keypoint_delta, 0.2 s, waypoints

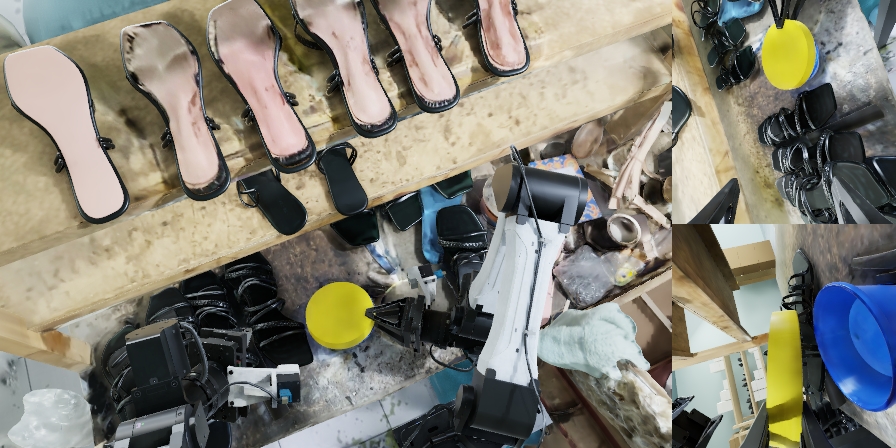R 66 928 206, -95 21 22, 15 96 -25, 22. L -129 766 114, 30 82 49, 0 52 -86, 68. Camera 1056, 0 92 38, 100 0 0

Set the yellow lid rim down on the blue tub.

R502514507501503499502495515 L501501496509501487509502498
